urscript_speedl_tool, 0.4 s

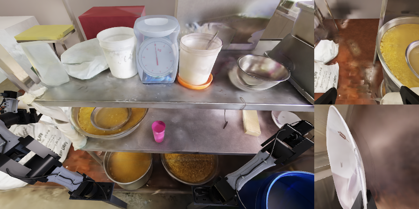R 794 766 445, 57 61 55, -44 79 -43, 4. L -621 486 413, 2 53 85, 100 1 -3, 92. Camera 810, -2 74 67, 100 3 0

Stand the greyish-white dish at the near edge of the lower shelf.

speedl(in_tool([0.001, 0.002, 0.001, -0.01, 0.00, 0.01]), a=5) # right
rq_move(254) # right
speedl(in_tool([0.000, 0.000, 0.000, 0.00, 0.00, 0.00]), a=5) # left
rq_move(0) # left
